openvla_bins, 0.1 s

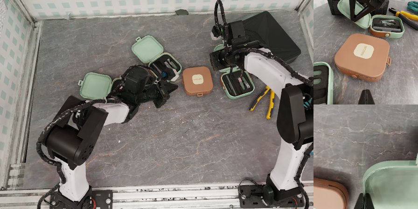R 225 -165 946, -13 -9 99, 95 -30 10, 2. L 63 -61 909, 83 -21 52, 43 83 -35, 0. Camera 880, -2 -37 -93

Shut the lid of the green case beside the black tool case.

129 130 126 141 124 129 0 128 128 128 128 128 128 0
